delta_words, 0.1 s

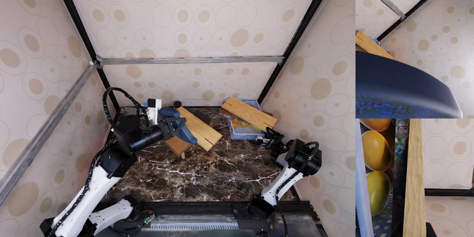R 572 776 556, -19 1 98, 1 -100 2, 19. L 8 413 336, 85 4 53, 35 -79 -50, 28. Camera 891, -1 76 65, 100 1 0

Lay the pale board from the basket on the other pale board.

R left 3 away 3 ccw 1 close 19 L right 0 tipaway 0 close 28
